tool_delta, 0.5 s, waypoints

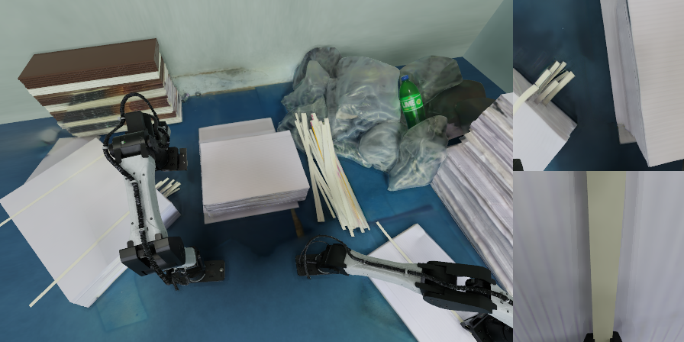R 634 902 13, -9 98 16, -87 0 -49, 9. L -294 620 447, -1 89 45, 100 -1 5, 94. Camera 934, -2 83 55, 100 3 0

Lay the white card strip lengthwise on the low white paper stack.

R496500490500499500532 L500500500
